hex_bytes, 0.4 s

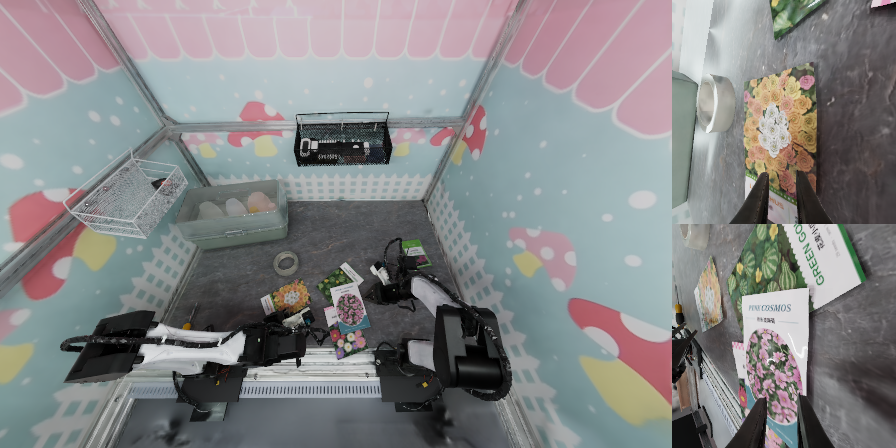R 115 744 249, -73 68 6, 68 72 16, 21. L -171 745 196, 7 66 74, 37 67 -64, 20. Camera 797, 0 78 62, 100 0 0

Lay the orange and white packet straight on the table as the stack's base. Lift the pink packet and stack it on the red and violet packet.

7888688DA7FA8057FFC938098CB8C07E380680FCB9
